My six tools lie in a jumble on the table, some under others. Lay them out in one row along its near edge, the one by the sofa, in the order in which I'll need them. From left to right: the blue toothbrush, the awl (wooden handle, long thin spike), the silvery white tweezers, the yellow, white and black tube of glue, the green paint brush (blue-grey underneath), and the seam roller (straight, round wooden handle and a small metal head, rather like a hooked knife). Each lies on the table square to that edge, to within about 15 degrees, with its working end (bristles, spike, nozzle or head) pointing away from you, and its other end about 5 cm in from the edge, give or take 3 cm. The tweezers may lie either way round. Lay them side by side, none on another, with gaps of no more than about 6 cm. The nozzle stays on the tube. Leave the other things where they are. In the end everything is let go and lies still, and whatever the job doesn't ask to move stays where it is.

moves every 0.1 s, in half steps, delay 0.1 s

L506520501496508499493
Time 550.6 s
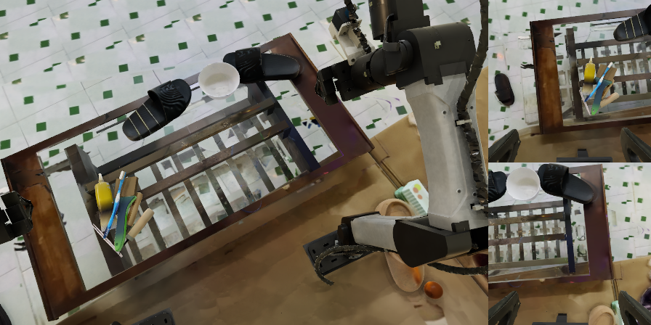C570 R546638344481589542592501540093 L399636279481588544592501539093

L512540503491516496493
L525582508481532494482
L534606514477546493486
L545632518473560494476
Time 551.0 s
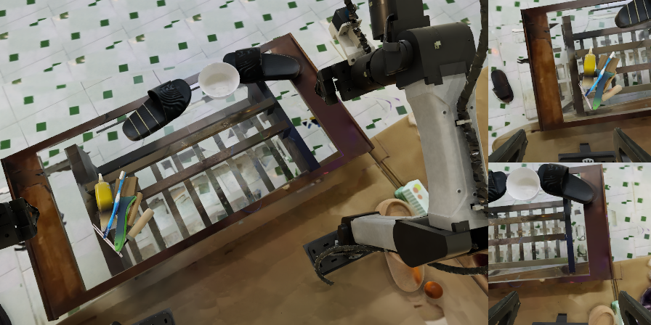C570 R546638344481589542592501540093 L402648278488593535596501529073

L546640523472568496483
L545646527472570498475
L542646530471570502483
L535642528476564505480
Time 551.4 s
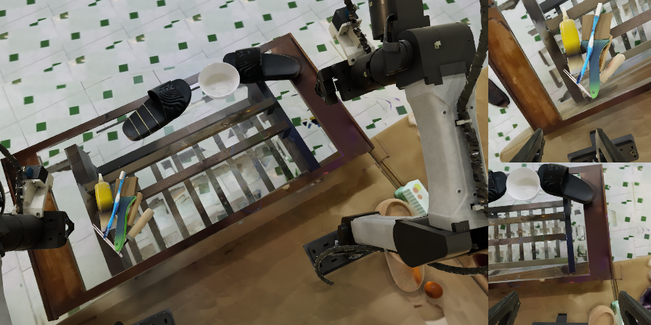C570 R546638344481589542592501540093 L410673280503598517600498496041

L525638524480556508489
L514620522488540508492
L505602522494528509500
L500574520503516507500
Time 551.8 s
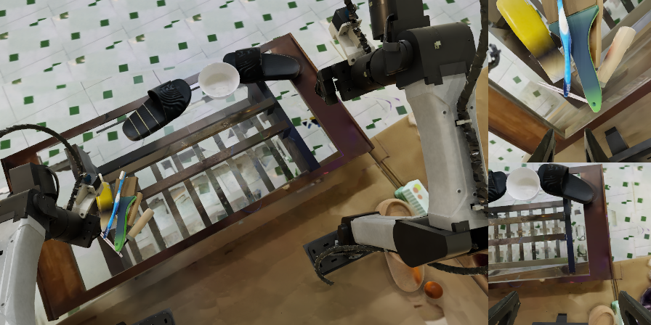C570 R546638344481589542592501540093 L415694281504600504596497473027

L498554518505510505500
L497530512503506503500
L500516508
L503508503
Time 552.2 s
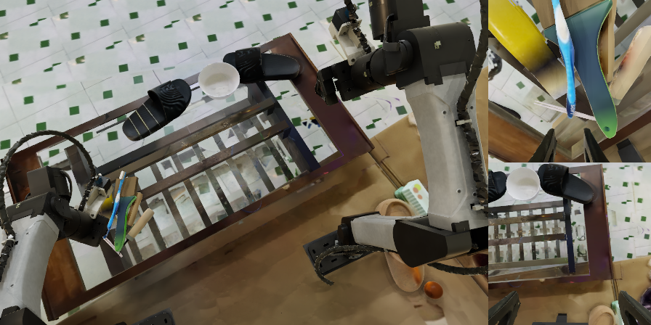C570 R546638344481589542592501540093 L414700284502600507596501470027

L505506497
L508508494
L508508494
L506506493
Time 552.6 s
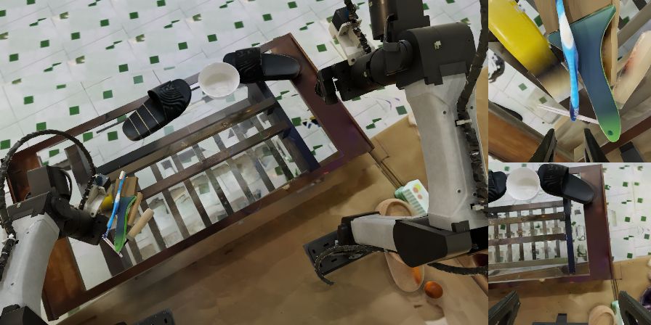C570 R546638344481589542592501540093 L414700284501600508595501470027

L504504493
L504502493
L503502495
hold
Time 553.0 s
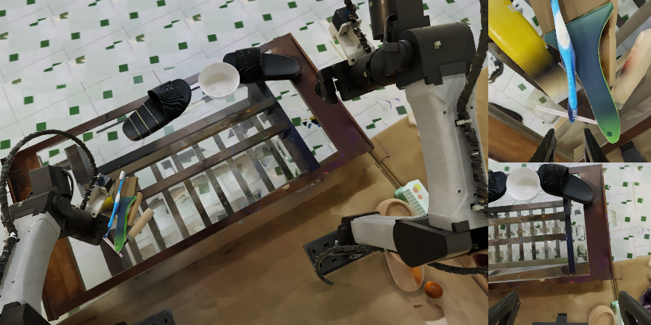C570 R546638344481589542592501540093 L414701284502600507595500469027

hold
hold
L503502503496500501500
L506504508493500503500
L505512507493498503500
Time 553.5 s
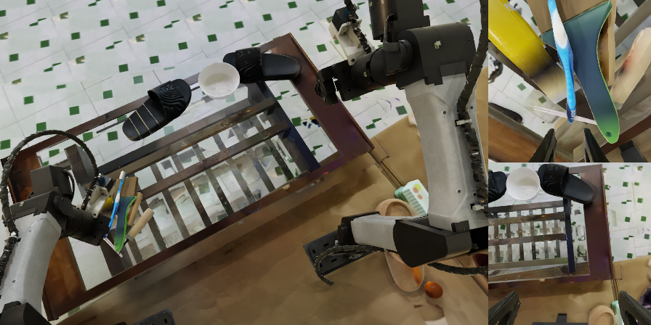C570 R546638344481589542592501540093 L415702284502600505595500468027

L500514508
L493514511502494502500
L493518513503494503500
L493524511503496503500
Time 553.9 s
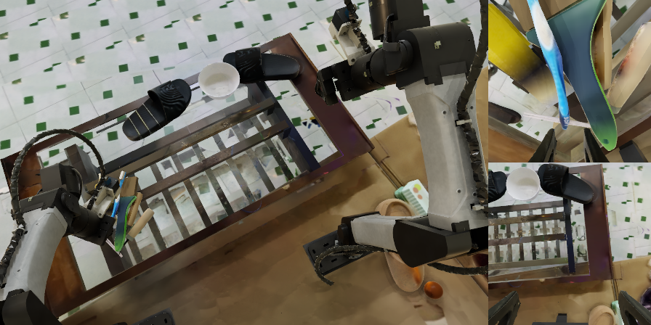C570 R546638344481589542592501540093 L416705284502600502594499467027

L494526509
L496524509
L495522511503496503500
L496520509
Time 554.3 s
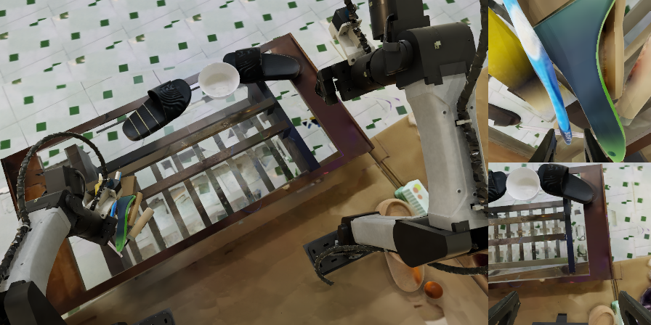C570 R546638344481589542592501540093 L416709284501600502594499467027

L496516509
L496510509504494501500
L496504509504494501500
L496502507
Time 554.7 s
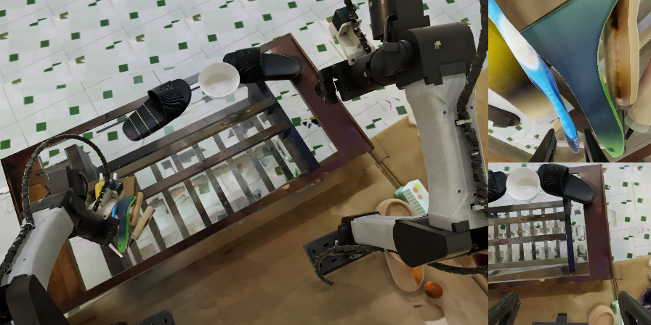C570 R546638344481589542592501540093 L416710284501600502594499467027

L497502505
L497502505
L497502503
hold
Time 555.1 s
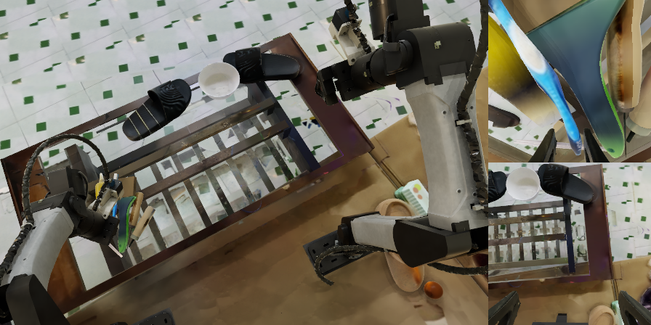C570 R546638344481589542592501540093 L416711284501600503595500468027

hold
L498500500500500500473
L498500500500500500473
L500500500500500500490
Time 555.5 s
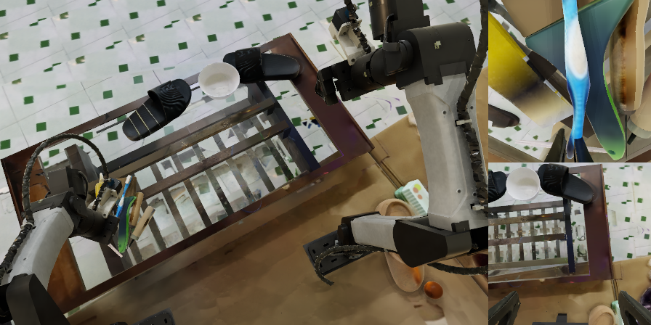C570 R546638344481589542592501540093 L415711285501600503595500469009

L500500500498502500492
L500500498498502500492
L500500500500500500492
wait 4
L500488500
L500474500
L500446500
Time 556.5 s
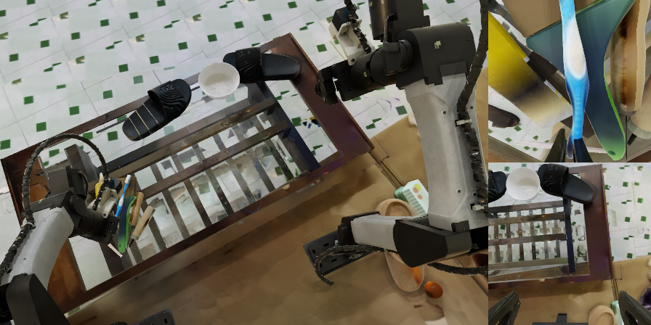C570 R546638344481589542592501540093 L415711285501600503595500469009

L500420502
L514404509502494500492
L531400509502486502492
L582428508498466502492
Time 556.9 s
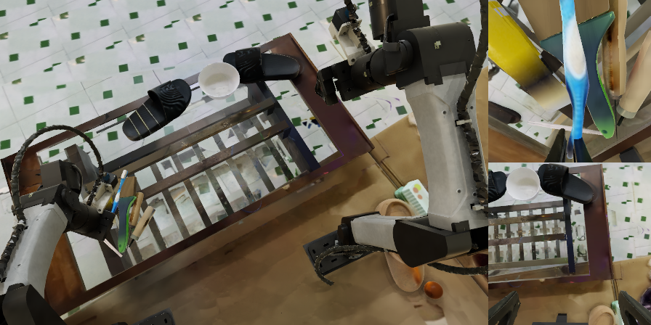C570 R546638344481589542592501540093 L416702286501600503595500470009

L625456510494446501492
L651474513492428500492
L651478522494414501492
L639498527496406501492
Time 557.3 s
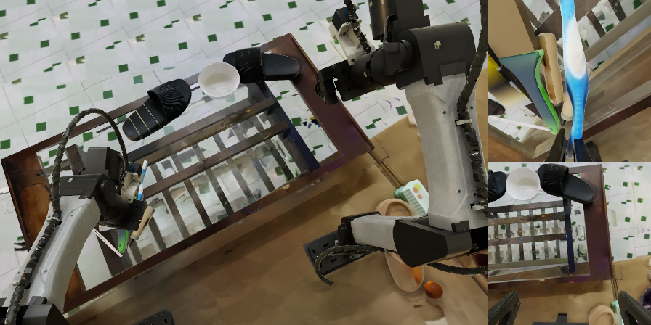C570 R546638344481589542592501540093 L440696290501600500599499490009

L631518527496406501491
L598550520496420501491
L569570522500436500492
L536564522506454499492
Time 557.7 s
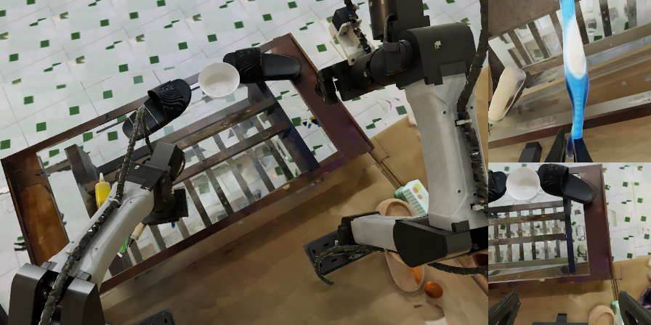C570 R546638344481589542592501540093 L459704292500600494597501523009

L516556518506470499491
L507540514506482499492
L505534513506490499492
L502520509506494499491
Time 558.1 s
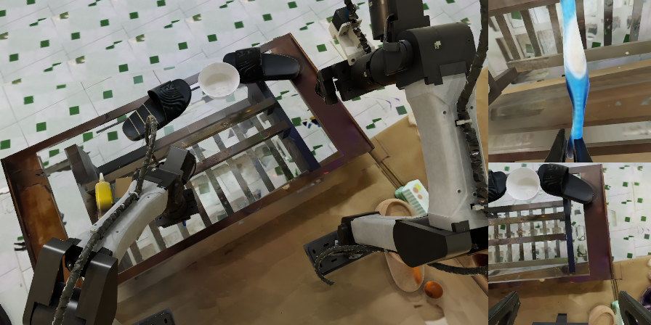C570 R546638344481589542592501540093 L460713294501600496594501535009

L503510505
L501502504
hold
hold
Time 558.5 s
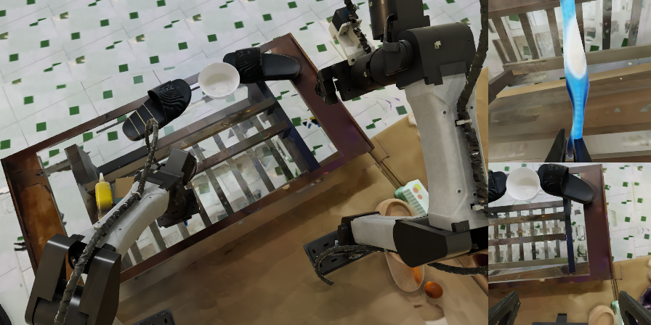C570 R546638344481589542592501540093 L461714294501600497593500536009

hold
hold
hold
hold
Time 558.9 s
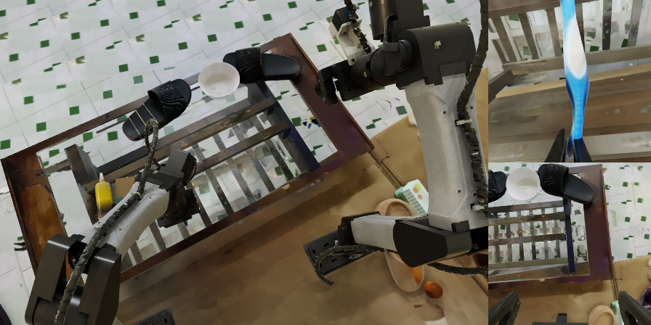C570 R546638344481589542592501540093 L461714294501600497593500537009

hold
hold
R521500505500508500500 L500498500500502500514
R545500510500518500500 L500498500500502500514
R557500513500524500500 L500474500500502500511
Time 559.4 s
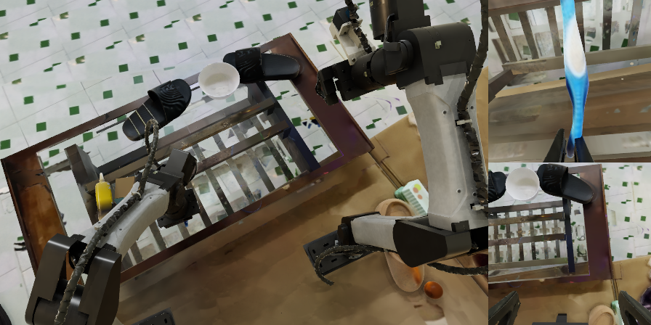C570 R549638345482589543593501536093 L461714294501600497593500537022

R557500511500524500500 L500450500
R534500505500514500500 L482412498502506500500
R516500504500506500500 L465380500508510500500
L415392485512522503511
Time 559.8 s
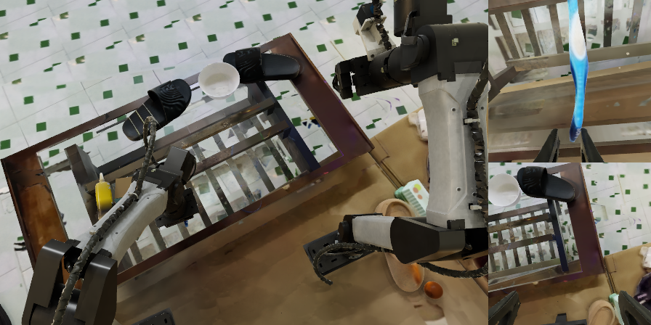C570 R556638346486589544596501527093 L460706294501600498594500535022

L370422467513532505511
L339466450510540508513
L337494441510548510508
L370512458510550508508
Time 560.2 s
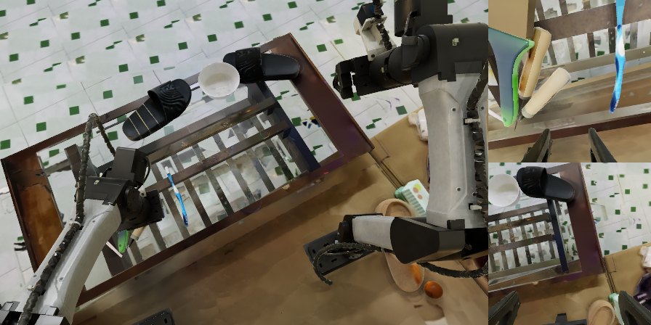C570 R556638346486589544596501527093 L437697287500600505596499527040

L400520480513548505505
L443528506514540503500
L475534519512530503500
L493520523512520503500
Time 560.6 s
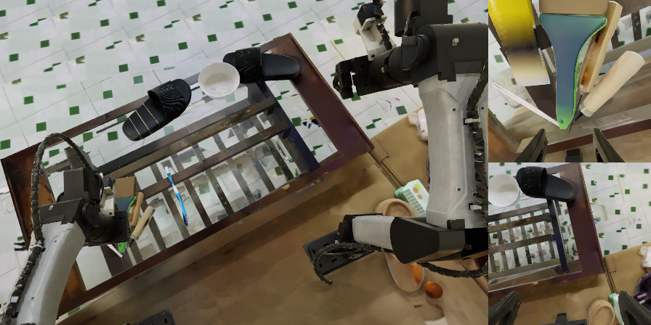C570 R556638346487589544596501527093 L424702282499600507599501511044

L495510521508512500500
L496504518506506499500
L497502514504504499500
L499502512
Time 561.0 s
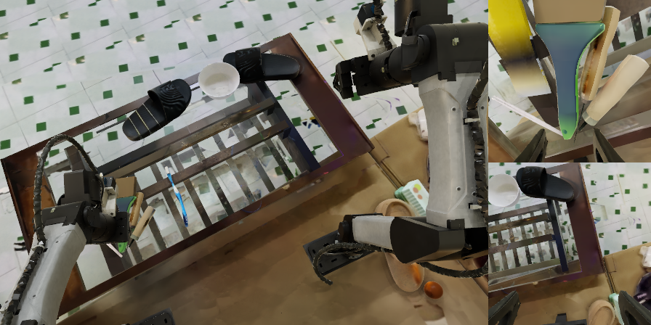C570 R556638346487589544596501527093 L424703283498600509600501508044

L500502510
L500502508
L501500506
L501498504
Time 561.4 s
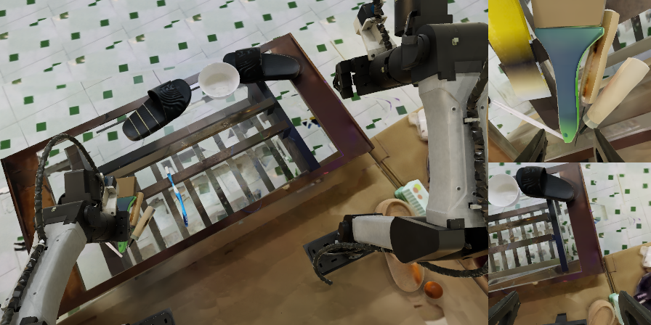C570 R556638346487589544596501527093 L424703284498599510600501506044

hold
hold
hold
hold
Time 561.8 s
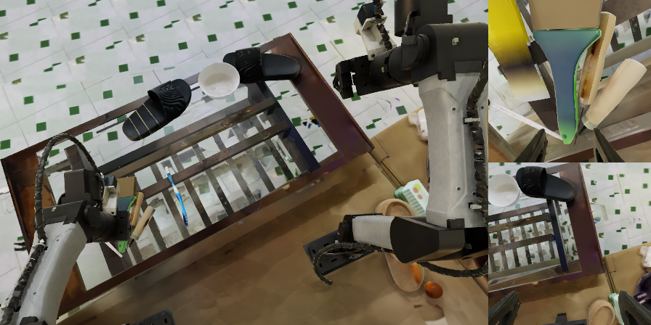C570 R556638346487589544596501527093 L424703284499599510600501506044

hold
R524500495500510500500 L505480503498508500500
R545500490500520500500 L515460507498516500500
R591500479500538500500 L548456531489550502500
R620500468500550500500 L580464547483582502500
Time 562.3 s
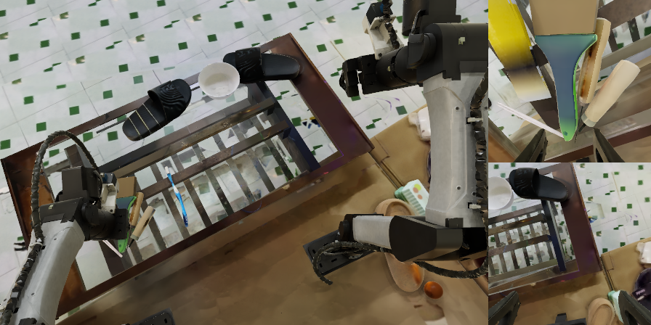C570 R563638347491589545599501517093 L425699287499599511600501500044

R645500457500560500500 L590500545476590505495
R650500452500562500500 L576528527476582507495
R640504453498560502500 L541542499480552506500
R629506457498554502500 L516542491488530506500
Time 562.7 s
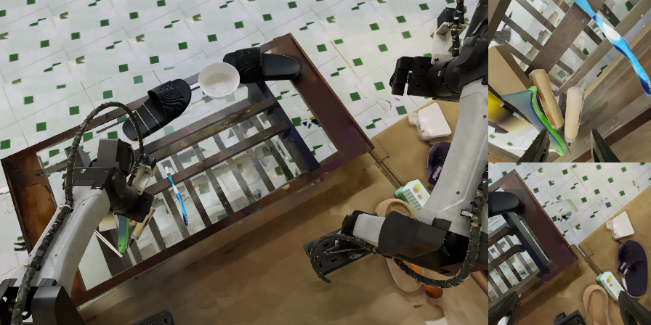C570 R587637342508588547598501482093 L438700296501600503592500462040

R592506472497538503500 L502524492495514503500
R568504482498528502500 L500516492497508503500
R532498495500512500500 L498512491497504503500
R511492498 L500510490497504503500
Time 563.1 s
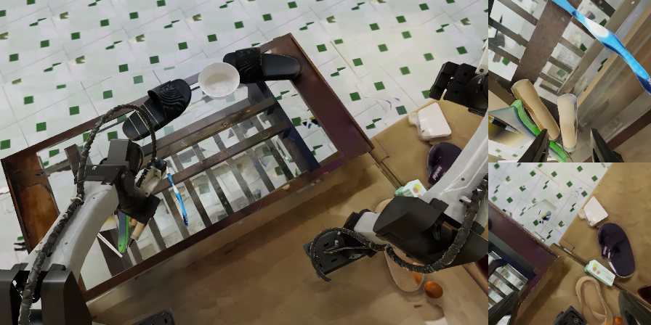C570 R604639336517589542591501459093 L439703296501600501589500454040

R502492500 L499510487495502503500
R500492500 L499510487495502503500
R500494500 L498508489
R500494500 L500506492
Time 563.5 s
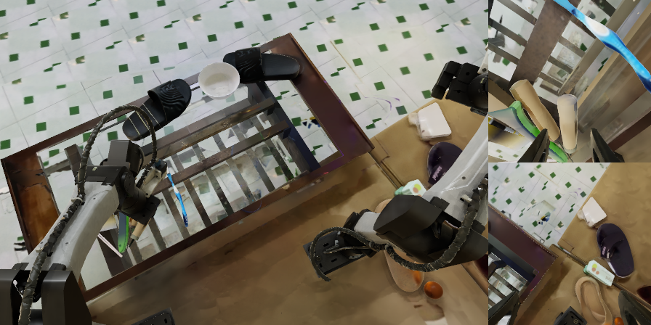C570 R604639336518589542591501459093 L439704295501600501589500453040

L499504496
hold
hold
hold
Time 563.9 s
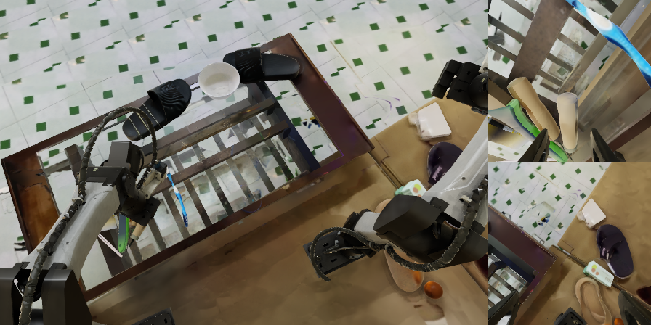C570 R604638336518589543591501459093 L439704295500600500588500453040

hold
L504506499
L504514499
L504520499
L502524500
L501522504
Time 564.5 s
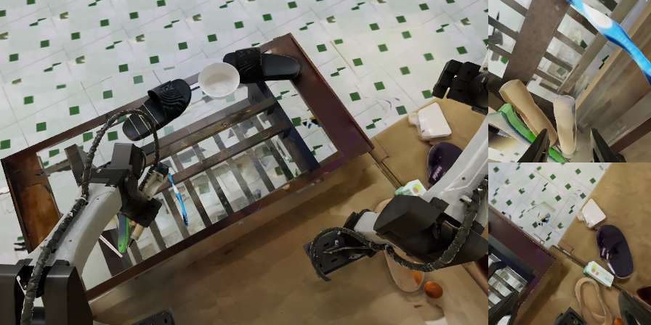C570 R604638336518589543591501459093 L439707294500600499588500453040

L501522506
L500520508
L501520506
L501518506
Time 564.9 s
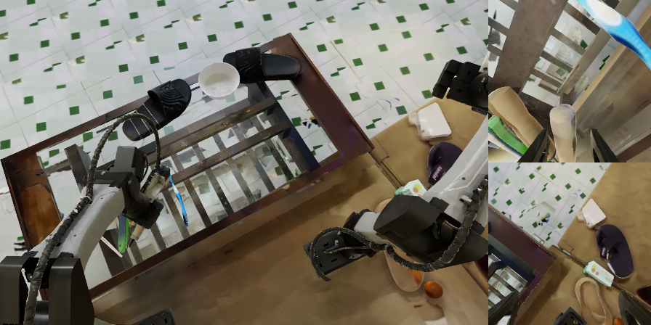C570 R604638336518589543591501459093 L439711294500600499588500453040

L501516506
L501512506
L501510504
L501506504
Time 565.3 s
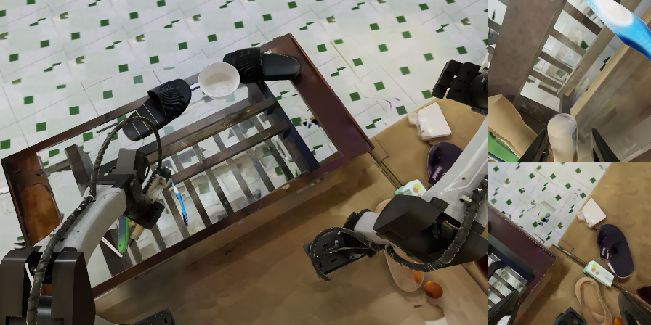C570 R604638336518589542591501459093 L439714294500600499588500453040

L501504504
hold
hold
hold
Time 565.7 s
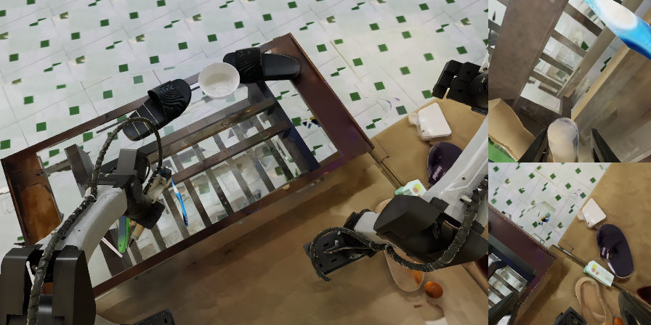C570 R604638336518589542591501459093 L439714294500600500588500453040

L500500500500500500460
L500500500500500500460
L500500500500500500479
L500498500500500500479
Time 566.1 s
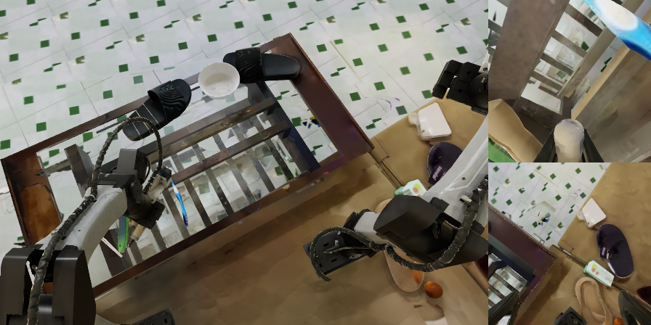C570 R604638336518589542591501459093 L439714295500600500588500453022

L500500500500500500479
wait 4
L507496514
L514492528
L514472528
L511450523
L532422520502518500490
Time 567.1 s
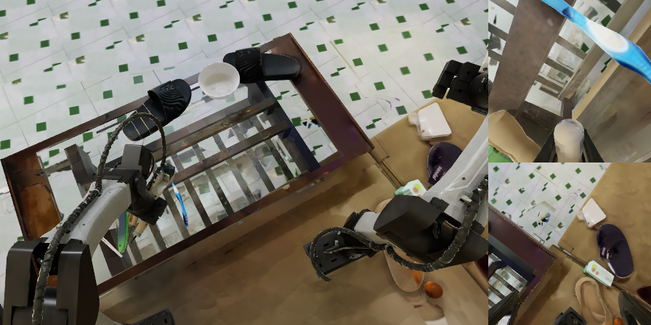C570 R604638336518589542591501459093 L441713298499600500587501451022

L555400521503536503490
L597410534507570506490
L622428540510592508490
L634456540510608510490
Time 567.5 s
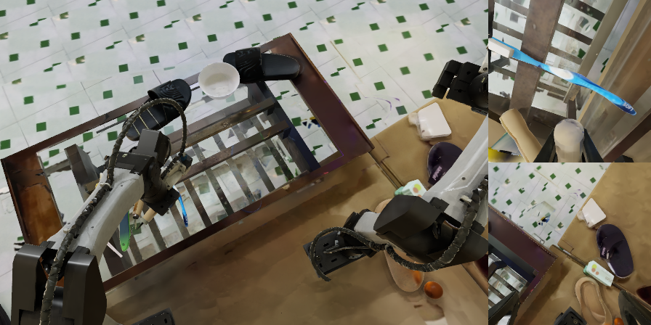C570 R604638336518589542591501459093 L456701304498600505570505429022

L634480542508614512490
L632494544508616512490
L630492550512618509490
L635486555516620504490
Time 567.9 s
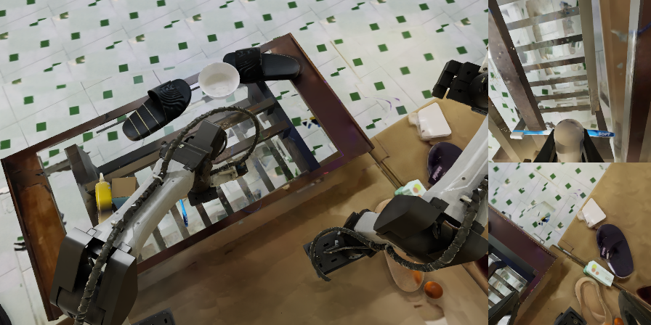C570 R604638336518589542591501459093 L480701310498599510518510402022

L639482558518622502490
L643484559516624500490
L645486555515626497490
L643496548512624494490
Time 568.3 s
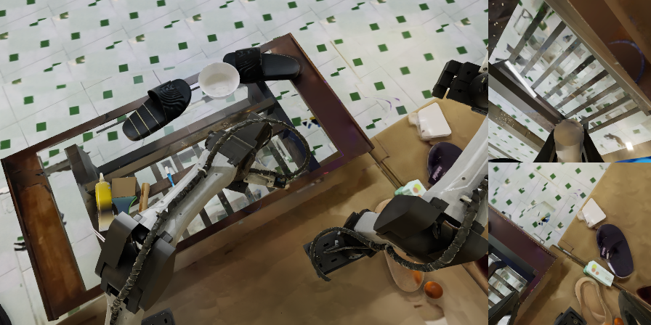C570 R604638336518589542591501459093 L500700319505598518465518408022

L639506539508622494490
L609530525501600496490
L582550510497580497490
L541556493492552500490
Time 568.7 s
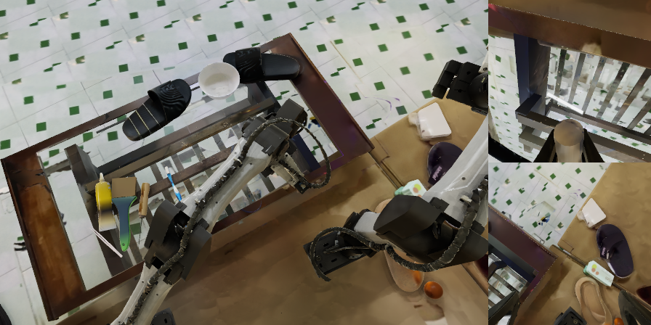C570 R604638336518589542591501459093 L522703328517597518424525441022

L513548487492532500490
L505530489494518499490
L508522494497510495490
L510510500499506494490
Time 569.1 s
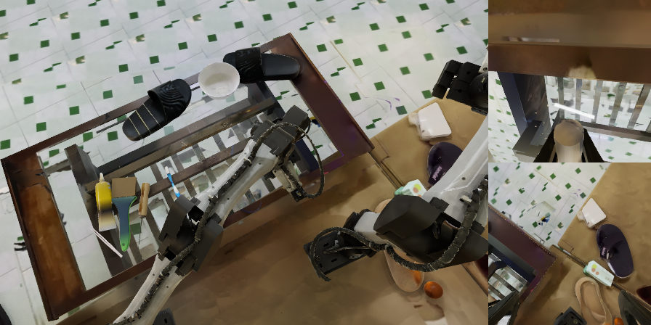C570 R604638336518589542591501459093 L524713326516598511414519453022

L510504500499504494490
L510496502500504492490
L508496500497504493490
L509496498497502493490
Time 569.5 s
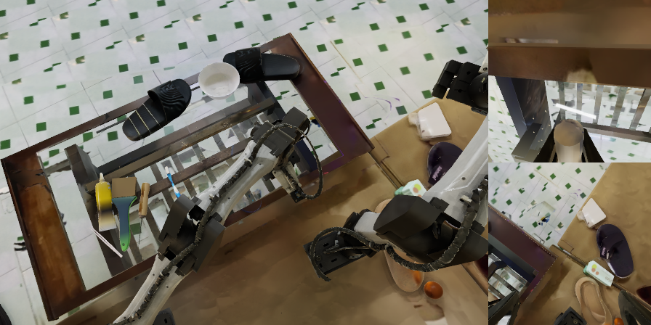C570 R604638336518589542591501459093 L524714327517598512414520454022

L508494500497502493490
L509496498497502493490
L504496501
L503496503
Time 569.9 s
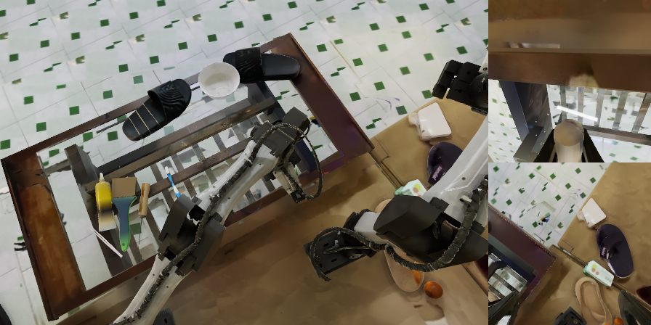C570 R604638336518589542591501459093 L525714326519598510414522455022

L502496502
L500496502
L500496502
L500496502
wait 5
L500498502502500500514
L500498502502500500514
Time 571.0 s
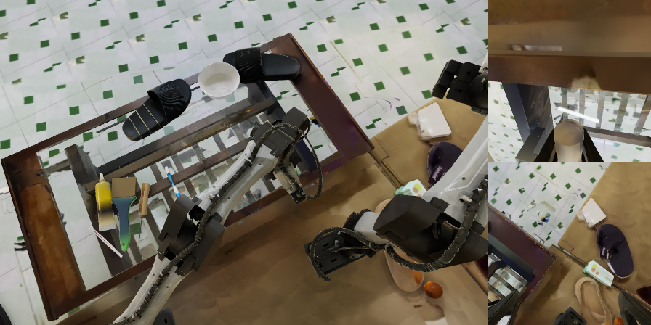C570 R604638336518589542591501459093 L526714326520598510414522455022

L494476499502500500512
L487458495
L474428488500494502500
L461398481500488502500
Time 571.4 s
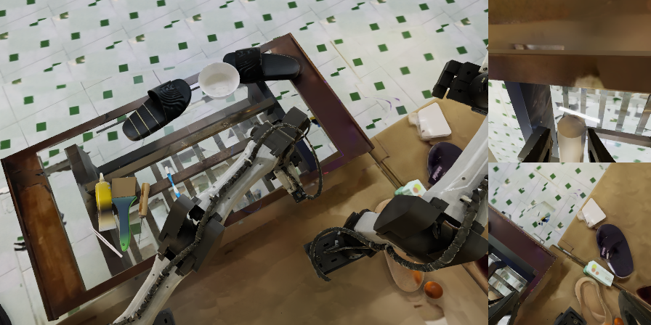C570 R604638336518589542591501459093 L525713325520598509413522455034

L423396466498454502500
L383414453495420503500
L353450444491392504500
L351472458494374501500
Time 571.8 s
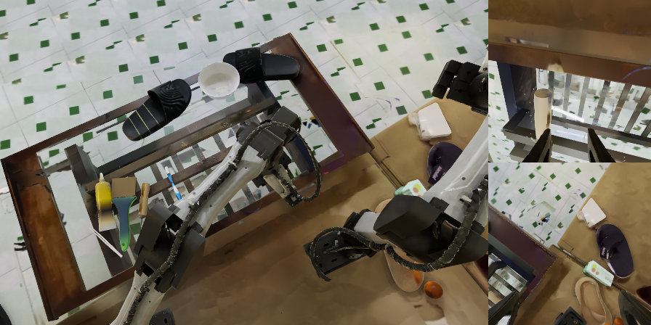C570 R604638336518589542591501459093 L514701317515598509424517438034

L355488463497366497506
L356492464497362497506
L357488460499360496505
L359484460499360494500
